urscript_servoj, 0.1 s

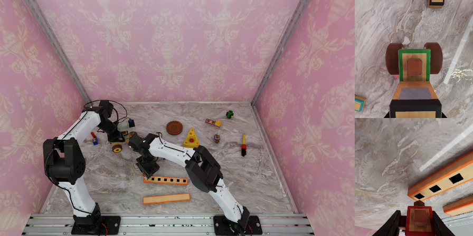R joints 57 129 110 -65 -16 105, 210 107 57, -19 22 -96, -73 -69 -2, 42. L joints -2 110 91 -65 16 68, 388 248 106, 10 -28 -95, -94 -34 0, 31. Camera -114 -57 872, 64 1 -77, 0 -100 -1
servoj([1.0022, 2.2579, 1.9208, -1.1361, -0.2819, 1.8240]) # right
rq_move(139) # right
servoj([-0.0272, 1.9152, 1.5942, -1.1285, 0.2856, 1.1831]) # left
rq_move(169) # left

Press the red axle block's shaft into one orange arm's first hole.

servoj([1.0035, 2.2701, 1.9138, -1.1301, -0.2872, 1.8281]) # right
rq_move(168) # right
rq_move(198) # left
